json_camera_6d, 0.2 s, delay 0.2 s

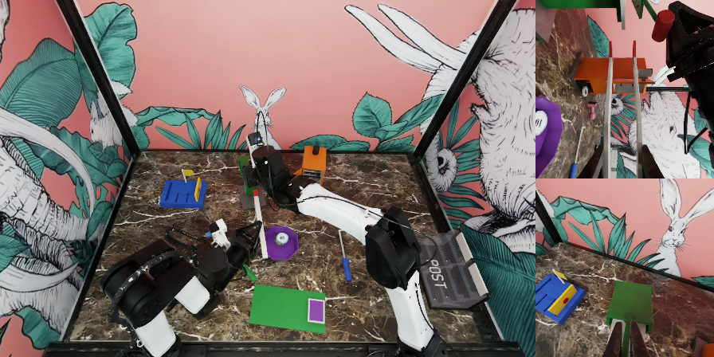R -46 -48 900, -37 -38 85, 92 -30 27, 9. L -27 140 837, 56 -63 54, 2 -65 -76, 31. Camera 887, 2 -64 -77
{"right": {"position": [-0.046, -0.048, 0.900], "rotation": [-0.148, -0.876, -0.458, 0.916, -0.296, 0.271], "gripper": 0.009}, "left": {"position": [-0.027, 0.140, 0.837], "rotation": [-0.829, -0.437, 0.349, 0.019, -0.645, -0.764], "gripper": 0.031}}

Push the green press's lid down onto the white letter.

{"right": {"position": [-0.045, -0.017, 0.921], "rotation": [-0.171, -0.893, -0.417, 0.914, -0.302, 0.272], "gripper": 0.008}, "left": {"position": [-0.027, 0.140, 0.838], "rotation": [-0.829, -0.437, 0.349, 0.019, -0.646, -0.763], "gripper": 0.030}}
